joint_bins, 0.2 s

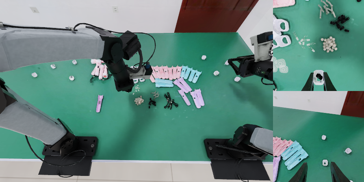R joints -28 65 30 0 -39 -23, 324 -358 147, 85 26 -45, 29 -96 -1, 42. L joints -41 92 64 -53 7 32, 222 91 81, 4 -20 -98, -96 -28 2, 18. Camera -68 43 522, 53 3 -85, 2 -100 -2

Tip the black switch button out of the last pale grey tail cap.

128 128 128 128 128 128 120 111 151 154 112 120 137 41
